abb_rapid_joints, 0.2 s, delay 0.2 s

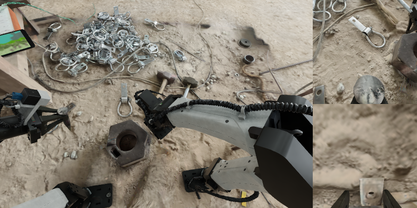R joints 39 93 48 -38 -1 96, 214 -50 18, 8 9 -99, -83 -55 -12, 42. L joints 39 84 59 -73 54 99, 253 257 168, 44 -69 -58, -84 -55 1, 19. Camera 57 0 570, 45 -12 -89, -14 -99 6
T_ROB_R: MoveAbsJ [39.4,93.4,48.0,-37.6,-1.3,95.6], vmax, fine, tool0;
T_ROB_R: g_MoveTo 41.9;
T_ROB_L: MoveAbsJ [38.6,83.6,58.9,-73.4,54.2,99.1], vmax, fine, tool0;
T_ROB_L: g_MoveTo 18.9;

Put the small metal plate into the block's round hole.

T_ROB_R: MoveAbsJ [39.4,91.9,45.7,-36.1,-3.3,93.2], vmax, fine, tool0;
T_ROB_R: g_MoveTo 41.7;
T_ROB_L: g_MoveTo 4.0;
